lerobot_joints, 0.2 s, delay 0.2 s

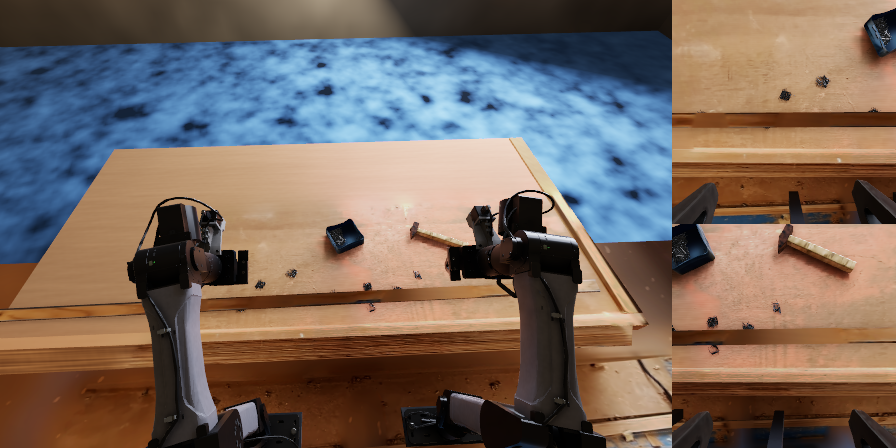R joints -13 76 98 -85 -6 -11, 271 -269 300, 46 2 -89, 0 -100 -2, 92. L joints 13 76 100 -84 7 10, 278 275 309, 49 0 -87, 1 -100 1, 92. Camera -68 36 888, 62 -2 -78, -4 -100 -1
{"right_j1.pos": -12.7, "right_j2.pos": 75.8, "right_j3.pos": 97.7, "right_j4.pos": -84.6, "right_j5.pos": -6.0, "right_j6.pos": -10.6, "right_grip.pos": 100, "left_j1.pos": 13.1, "left_j2.pos": 76.3, "left_j3.pos": 99.6, "left_j4.pos": -83.6, "left_j5.pos": 7.5, "left_j6.pos": 10.4, "left_grip.pos": 100}

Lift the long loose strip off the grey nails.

{"right_j1.pos": -22.0, "right_j2.pos": 83.7, "right_j3.pos": 96.6, "right_j4.pos": -80.1, "right_j5.pos": -5.2, "right_j6.pos": -2.9, "right_grip.pos": 100, "left_j1.pos": 22.6, "left_j2.pos": 82.3, "left_j3.pos": 95.8, "left_j4.pos": -78.8, "left_j5.pos": 6.7, "left_j6.pos": 2.4, "left_grip.pos": 100}
